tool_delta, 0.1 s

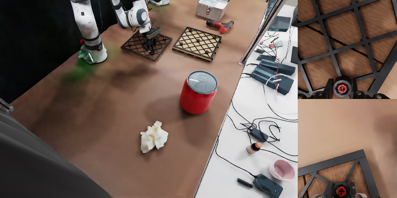R 23 809 986, 26 93 -27, -72 0 -69, 26. L -54 812 1271, 0 100 0, -100 0 4, 27. Camera 859, 0 83 56, 100 0 0

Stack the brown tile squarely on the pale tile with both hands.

R523492459500500500474 L499489453500500500474
